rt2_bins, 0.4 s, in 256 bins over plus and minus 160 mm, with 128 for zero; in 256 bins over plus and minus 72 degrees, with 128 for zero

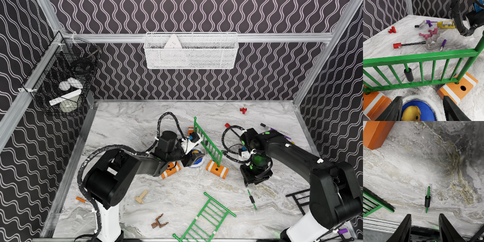R 224 -210 78, -16 1 -99, 25 -97 -5, 37. L 365 -11 94, 40 -83 -39, -91 -42 -3, 56. Camera -125 56 891, 63 1 -78, 0 -100 -1

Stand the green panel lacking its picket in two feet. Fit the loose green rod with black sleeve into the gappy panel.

0 117 124 119 126 132 128 153 87 120 113 146 132 100 101
